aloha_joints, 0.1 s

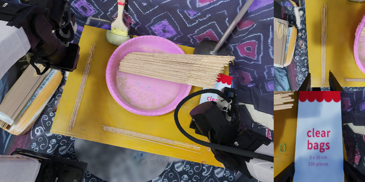R joints 48 91 39 -18 28 48, 260 -140 16, 55 -8 -83, -10 -99 4, 82. L joints -1 90 72 -64 1 -2, 303 301 121, 14 -1 -99, 1 -100 1, 30. Camera 85 60 675, 31 6 -95, 20 -98 0
[-0.025, 1.570, 1.254, -1.125, 0.013, -0.034, 0.32, 0.836, 1.580, 0.679, -0.316, 0.494, 0.830, 0.89]

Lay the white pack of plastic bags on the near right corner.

[-0.025, 1.570, 1.254, -1.125, 0.013, -0.034, 0.33, 0.927, 1.457, 0.674, -0.432, 0.532, 0.922, 0.84]
